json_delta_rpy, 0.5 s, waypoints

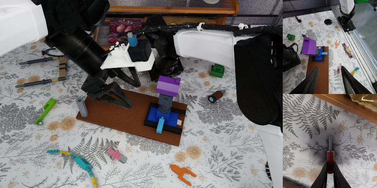R 463 -78 18, 36 -1 -93, 28 -95 11, 15. L 256 18 205, -23 -66 -72, -96 29 3, 58. Camera -30 4 590, 59 -2 -81, -2 -100 1

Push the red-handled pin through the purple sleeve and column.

{"right": {"position": {"x": -1.1, "y": -17.7, "z": 54.9}, "rotation": {"roll": 1.9, "pitch": -1.2, "yaw": 0.2}, "grip": 0.01}, "left": {"position": {"x": 0.0, "y": 0.3, "z": -0.2}, "rotation": {"roll": 0.2, "pitch": -0.5, "yaw": 0.0}}}
